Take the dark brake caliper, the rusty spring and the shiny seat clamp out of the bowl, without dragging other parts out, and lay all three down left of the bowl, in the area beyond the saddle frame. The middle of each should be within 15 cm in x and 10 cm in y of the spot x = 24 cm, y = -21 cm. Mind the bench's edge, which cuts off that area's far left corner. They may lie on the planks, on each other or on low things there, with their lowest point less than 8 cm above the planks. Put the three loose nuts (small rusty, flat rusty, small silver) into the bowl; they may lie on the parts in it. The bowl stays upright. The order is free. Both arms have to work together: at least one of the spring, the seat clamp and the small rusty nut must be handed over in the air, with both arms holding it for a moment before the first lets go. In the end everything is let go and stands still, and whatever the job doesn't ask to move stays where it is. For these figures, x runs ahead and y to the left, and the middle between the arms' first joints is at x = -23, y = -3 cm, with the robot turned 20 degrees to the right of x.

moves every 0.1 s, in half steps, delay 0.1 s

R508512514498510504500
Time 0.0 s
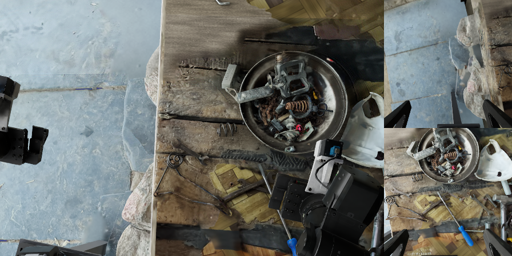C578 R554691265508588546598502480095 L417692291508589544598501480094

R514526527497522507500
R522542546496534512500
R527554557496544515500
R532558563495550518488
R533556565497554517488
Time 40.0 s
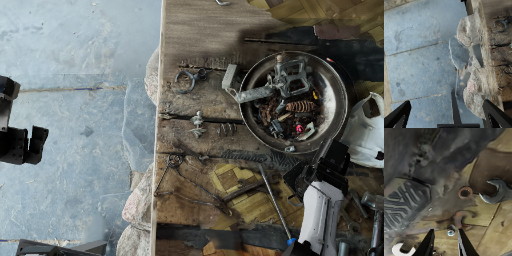C578 R569765268504600505563502423031 L417692291508589544598501480094

R510496498
R512496496
R510498498
R509498499
R504498499
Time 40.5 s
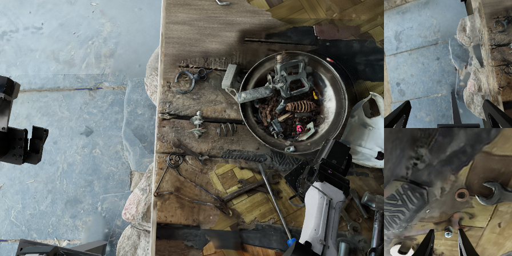C578 R570765268504600505563501423031 L417692291508589544598501480094

hold
hold
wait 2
R500506500
R503514500
R502520499
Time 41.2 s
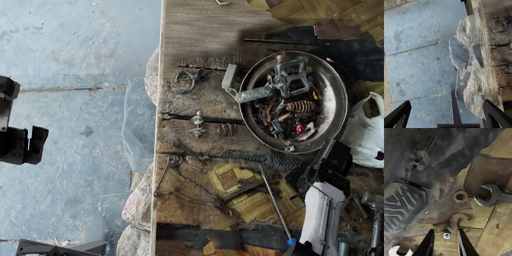C578 R570765268505600505564501423031 L417692291508589544598501480094

R502522499
R499516498498500501470
R499510498500500500470
R498508497497500500489
R497510495497500500493
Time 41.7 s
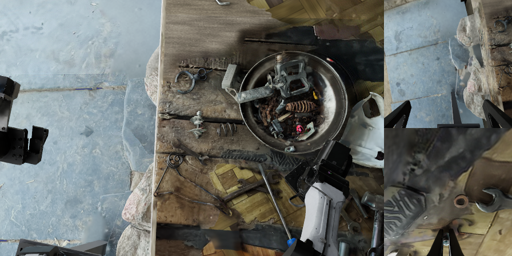C578 R571766269506600506564501423009 L417692291508589544598501480094

R495510493496500501493
R495510493496500501493
R494494492
R494480492
R495458493
R494438492
R496426498
R498420504
R497438502
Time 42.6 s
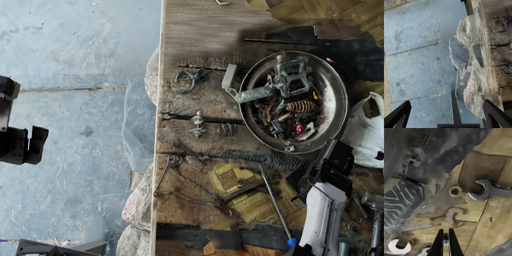C578 R570763267505600503564499423009 L417692291508589544598501480094

R496458501
R496472501
R498474504
R500474507506502498493
R501474509506502498493
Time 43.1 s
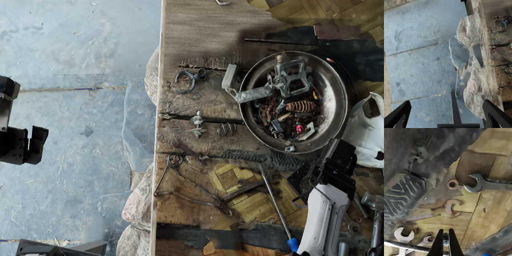C578 R570758266505600502564499423009 L417692291508589544598501480094

R501476509506502498493
R501482509
R498492504
hold
hold
